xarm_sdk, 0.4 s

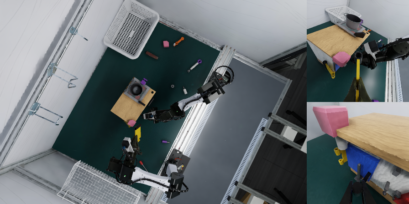R 324 103 119, 78 51 -35, 55 -84 -1, 15. L 302 221 257, 23 -87 -43, -87 -38 30, 5. Camera 286 43 1378, 2 -4 -100, -89 -46 0
right.set_servo_cartesian([324.0, 102.6, 118.5, -178.5, -69.7, 31.7])
right.set_gripper_position(141)
left.set_servo_cartesian([301.9, 221.4, 256.7, 145.4, -58.1, -35.9])
left.set_gripper_position(50)

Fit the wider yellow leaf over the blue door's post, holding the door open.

right.set_servo_cartesian([321.7, 105.3, 117.7, -179.6, -69.9, 32.7])
right.set_gripper_position(0)
left.set_servo_cartesian([286.6, 234.9, 236.2, 182.6, -48.7, -88.0])
left.set_gripper_position(0)
